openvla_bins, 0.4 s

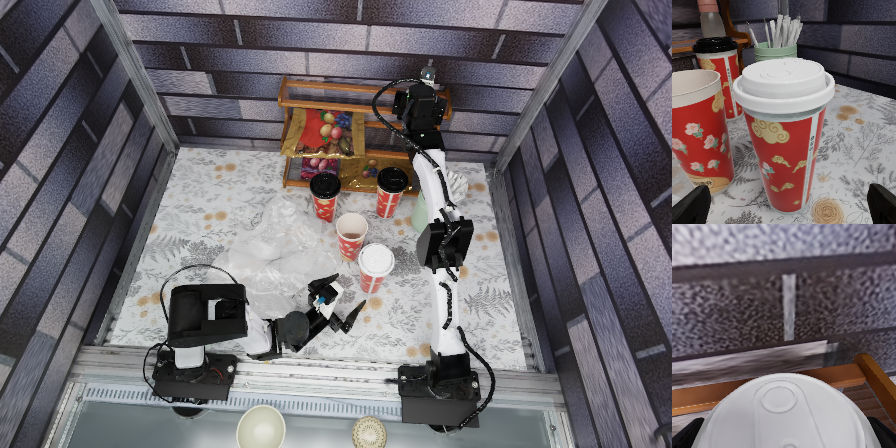R 237 -353 1024, 24 -68 70, 97 23 -11, 90. L 29 168 916, 72 -55 42, 69 63 -35, 94. Camera 1002, 2 -53 -85

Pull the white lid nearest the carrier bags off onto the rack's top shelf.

128 128 128 128 128 128 235 132 127 132 128 128 128 254
